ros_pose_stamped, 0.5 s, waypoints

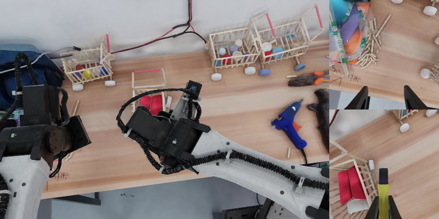R 264 -40 130, 57 -19 -80, -44 -89 -10, 14. L 250 221 130, 29 -1 -96, 29 -95 10, 52. Camera 53 24 816, 33 -4 -94, -13 -99 0
right_pose: {position: {x: 0.2637, y: -0.0395, z: 0.1297}, orientation: {x: 0.920, y: -0.230, z: 0.317, w: 0.024}}
right_gripper: {position: 0.0135}
left_pose: {position: {x: 0.2495, y: 0.2213, z: 0.1302}, orientation: {x: 0.978, y: 0.153, z: 0.142, w: 0.027}}
left_gripper: {position: 0.0523}

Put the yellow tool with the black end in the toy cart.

right_pose: {position: {x: 0.3050, y: 0.0350, z: 0.1226}, orientation: {x: 0.950, y: -0.039, z: 0.307, w: 0.030}}
right_gripper: {position: 0.0079}
left_pose: {position: {x: 0.2486, y: 0.2214, z: 0.1300}, orientation: {x: 0.978, y: 0.152, z: 0.143, w: 0.026}}
left_gripper: {position: 0.0525}
